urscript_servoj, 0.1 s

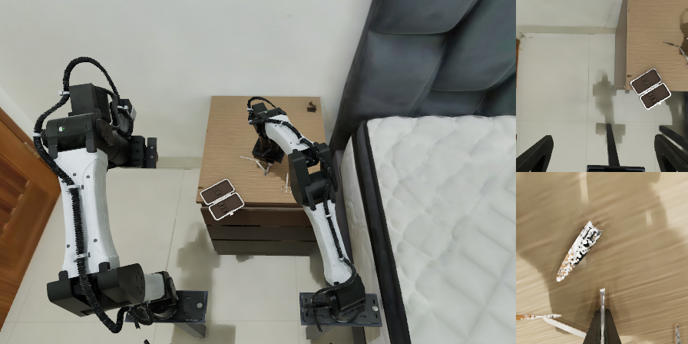R joints 23 144 125 -66 5 44, 472 -48 495, 12 -5 -99, -36 -93 0, 3. L joints 14 76 98 -84 5 11, 270 280 793, 47 2 -88, 3 -100 0, 94. Camera -157 -20 1374, 56 1 -83, 2 -100 0
servoj([0.4028, 2.5113, 2.1776, -1.1467, 0.0956, 0.7650]) # right
rq_move(246) # right
servoj([0.2404, 1.3262, 1.7094, -1.4697, 0.0940, 0.1887]) # left
rq_move(0) # left

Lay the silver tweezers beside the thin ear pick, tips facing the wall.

servoj([0.4036, 2.4988, 2.2913, -1.2784, 0.0960, 0.7656]) # right
rq_move(255) # right
